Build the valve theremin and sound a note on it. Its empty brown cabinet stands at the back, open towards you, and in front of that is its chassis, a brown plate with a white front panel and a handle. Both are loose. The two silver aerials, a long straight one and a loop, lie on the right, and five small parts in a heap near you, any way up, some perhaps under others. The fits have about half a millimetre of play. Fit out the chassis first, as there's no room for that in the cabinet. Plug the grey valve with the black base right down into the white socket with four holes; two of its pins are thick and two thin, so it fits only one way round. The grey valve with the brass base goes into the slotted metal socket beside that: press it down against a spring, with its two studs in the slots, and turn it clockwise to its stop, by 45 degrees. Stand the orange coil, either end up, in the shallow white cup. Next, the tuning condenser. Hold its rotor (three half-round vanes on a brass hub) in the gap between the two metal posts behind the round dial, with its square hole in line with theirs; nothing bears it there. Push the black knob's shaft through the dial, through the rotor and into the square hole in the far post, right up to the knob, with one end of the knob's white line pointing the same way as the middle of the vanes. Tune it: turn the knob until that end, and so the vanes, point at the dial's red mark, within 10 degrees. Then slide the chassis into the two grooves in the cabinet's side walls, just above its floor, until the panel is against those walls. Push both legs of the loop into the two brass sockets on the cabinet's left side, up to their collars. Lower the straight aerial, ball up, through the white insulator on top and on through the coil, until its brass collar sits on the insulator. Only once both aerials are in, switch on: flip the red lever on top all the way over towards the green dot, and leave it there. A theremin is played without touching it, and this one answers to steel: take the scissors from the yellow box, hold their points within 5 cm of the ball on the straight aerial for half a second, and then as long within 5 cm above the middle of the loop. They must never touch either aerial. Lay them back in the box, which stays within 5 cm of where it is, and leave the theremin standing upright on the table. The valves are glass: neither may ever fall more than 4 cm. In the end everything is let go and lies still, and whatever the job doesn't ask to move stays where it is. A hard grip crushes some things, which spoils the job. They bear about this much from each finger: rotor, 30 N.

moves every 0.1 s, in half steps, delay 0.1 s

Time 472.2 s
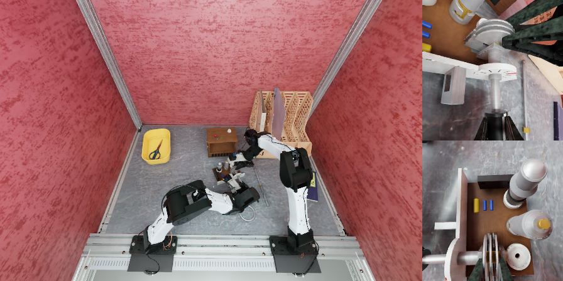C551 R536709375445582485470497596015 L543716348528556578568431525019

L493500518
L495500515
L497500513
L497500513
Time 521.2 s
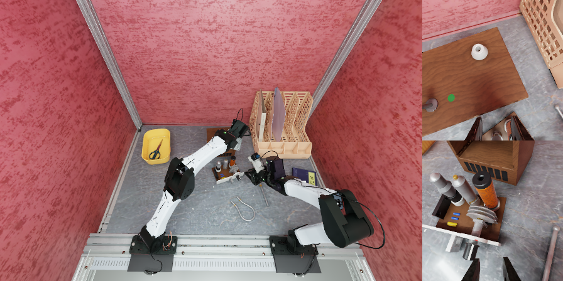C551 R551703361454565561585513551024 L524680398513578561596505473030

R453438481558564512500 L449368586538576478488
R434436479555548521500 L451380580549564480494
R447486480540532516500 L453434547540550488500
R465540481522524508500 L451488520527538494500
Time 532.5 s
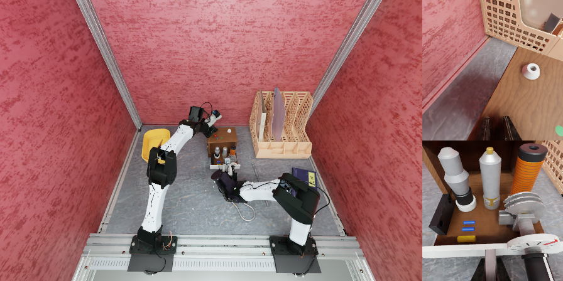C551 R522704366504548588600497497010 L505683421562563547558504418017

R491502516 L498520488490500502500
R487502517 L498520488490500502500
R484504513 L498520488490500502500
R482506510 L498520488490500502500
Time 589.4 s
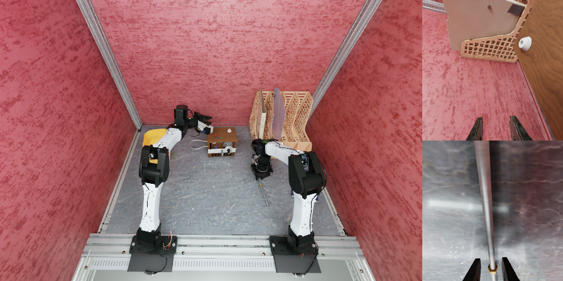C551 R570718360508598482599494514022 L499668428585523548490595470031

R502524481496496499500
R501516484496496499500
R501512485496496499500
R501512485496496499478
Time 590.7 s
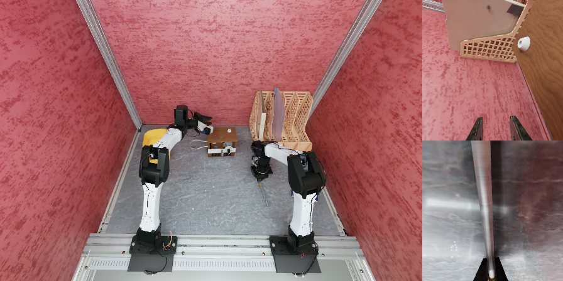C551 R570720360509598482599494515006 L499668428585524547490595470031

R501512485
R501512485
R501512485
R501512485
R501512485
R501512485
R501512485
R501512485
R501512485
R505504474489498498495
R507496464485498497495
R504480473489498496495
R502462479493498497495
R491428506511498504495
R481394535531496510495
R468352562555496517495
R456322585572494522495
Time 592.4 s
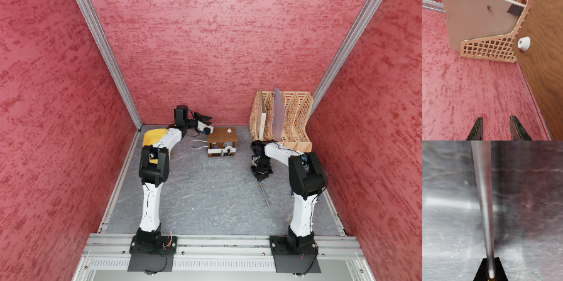C551 R569715360509598485598494517006 L499668428585524547490595470031

R443314591578494523495
R438320593578494523495
R431326592576494523495
R430324594576494523495
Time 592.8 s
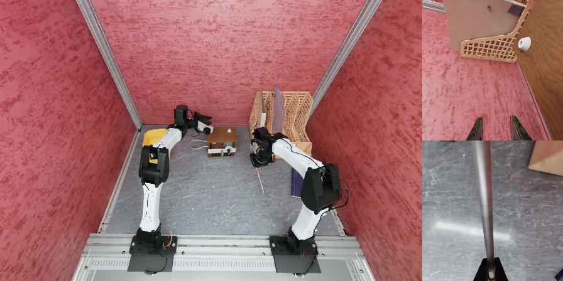C551 R561692369498598517598498521006 L499668428585524547490595470031

R427312599579496524495
R425300601583496526495
R427292599583498528495
R428284595586498529495
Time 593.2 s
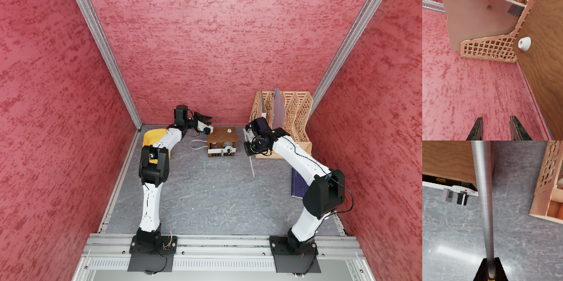C551 R549674381488588545596500527006 L499668428585524547490595470031

R423268594590494532495
R420252594595492535495
R423252602600490538495
R431260610602488540495
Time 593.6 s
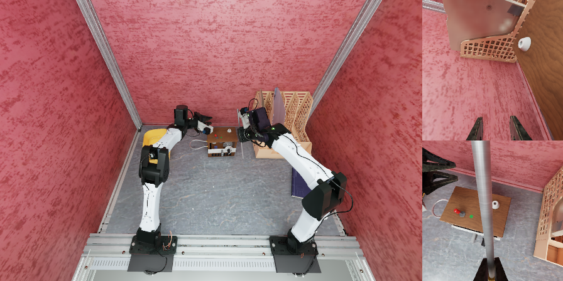C551 R537651392475566571595501532006 L499668428585524547490595470031

R454326624589494533495
R472380630577496527495
R487430615559498520495
R504448597549500518495
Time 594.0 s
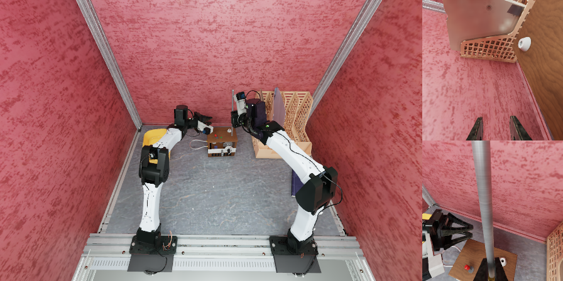C551 R528639409466537586593501537006 L499668428585524547490595470031

R509452562540500516495
R505458532534500515495
R502474512525498511495
R501484506520498508495
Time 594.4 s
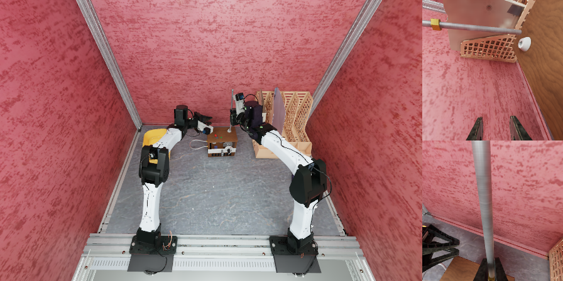C551 R528645418466529589593500536006 L499668428585524547490595470031

R503476504518498508495
R503464504518498508495
R504466501514498507495
R504466501511498506495
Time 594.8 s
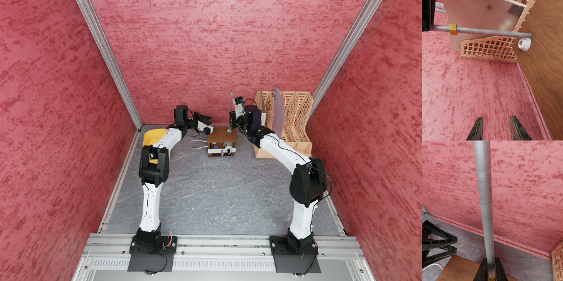C551 R528649418465527590593500536006 L499668428585524547490595470031

R504466501511498506495
R504466501511500506495
R504466501511500506495
R504466501511500506495
R504466501509500506495
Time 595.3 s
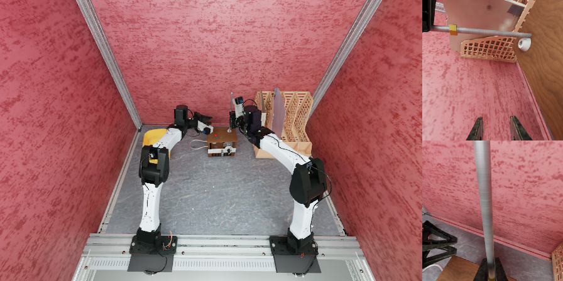C551 R528649418465527590593500536006 L499668428585524547490595470030

R504466501509500506495
R504466501509500504495
R504468501509500504495
R504468501509500504495
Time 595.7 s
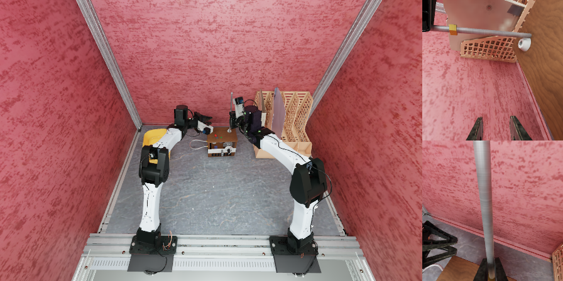C551 R528649418464526590593500537007 L499668428585524547490595470030

R504468501509500504495
R504470501509500504495
R504470501507502505495
R504474501507502503495
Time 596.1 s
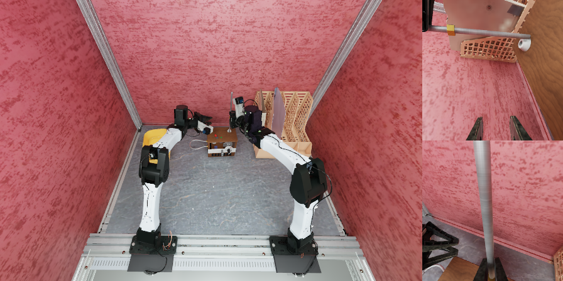C551 R528648419463524590592500538007 L499668428585524547490595470030

R506486499
R505498497
R503506495495502497495
R502512498493502497495
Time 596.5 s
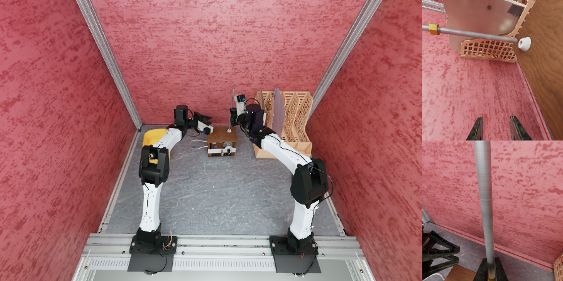C551 R528644419463519591593501538007 L499668428585524547490595470030

R500514498493502497495
R500514498493500497495
R498510498
R496504499
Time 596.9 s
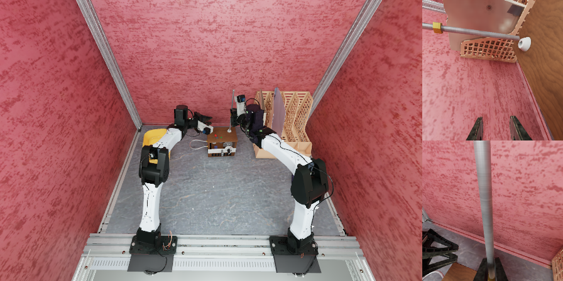C551 R529645419464521591593501537007 L499668428585524547490595470030

hold
R496496501
R496496501
R496498501
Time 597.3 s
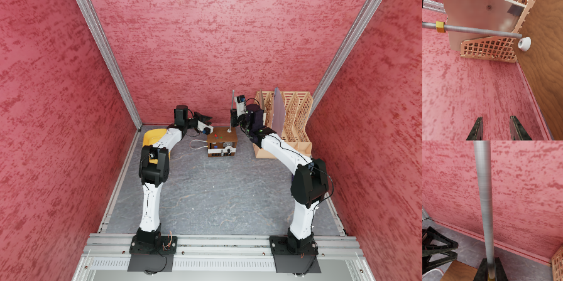C551 R529645419464523590593501537007 L499668428585524547490595470030

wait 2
R498496502502500502495
R498492502504500501495
R500490502507500503495
R501488504509500504495
R503486504509500504495
R500490502509500504495
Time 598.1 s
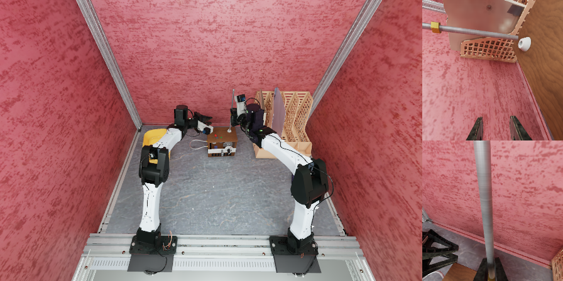C551 R529644419464520591593501537007 L499668428585524547490595470030

R502498500509500504495
R502504500507500503495
R504514497
R505518497
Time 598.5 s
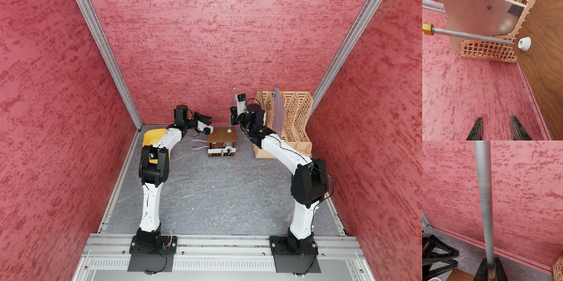C551 R529642419463516592593501537007 L499668428585524547490595470030

R505520497
R505518497
R505512497
R505510497
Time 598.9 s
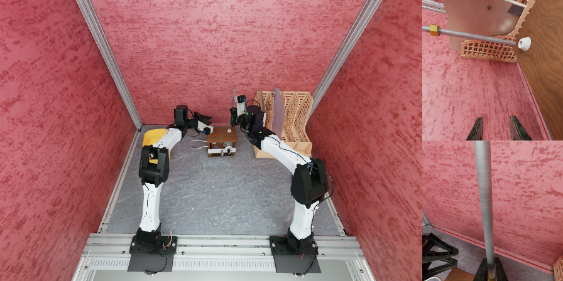C551 R529644419463516592593501537007 L499668428585524547490595470030

R505508497
R505510497
R505510497
R505508497
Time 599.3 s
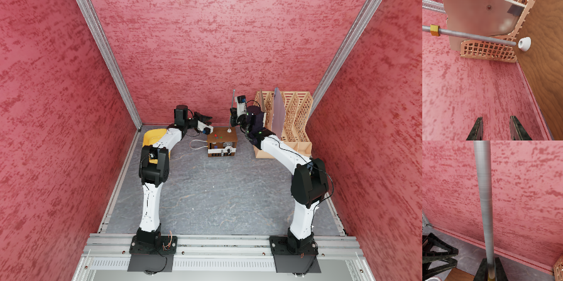C551 R529644419463516592593501537007 L499668428585524547490595470030

R504500499
R504494499
R504492499
R502496500
